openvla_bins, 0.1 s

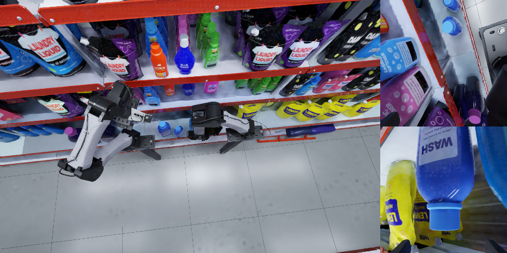R 163 -26 1145, 42 -42 80, -82 -56 14, 79. L -263 -56 812, 10 4 99, -26 97 -1, 92. Camera 1288, 0 -29 -96

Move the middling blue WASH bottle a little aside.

128 128 128 128 128 127 216 128 128 130 129 126 137 255
